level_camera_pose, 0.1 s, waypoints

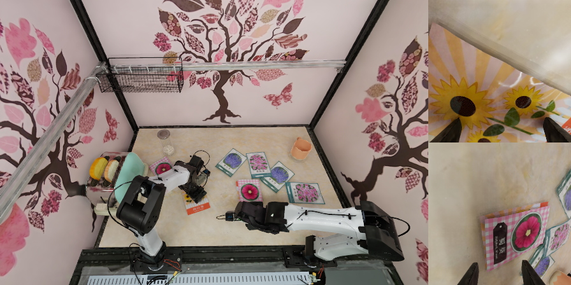R 145 797 293, -11 85 52, -3 -52 85, 45. L -104 863 401, 6 100 8, 75 1 -66, 83. Camera 881, 0 76 65, 100 1 0
R536699323489585552497448585045 L474716350506600508575501434083

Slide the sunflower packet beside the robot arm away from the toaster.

R536699323489585551497448585045 L483717350508600504552499415084
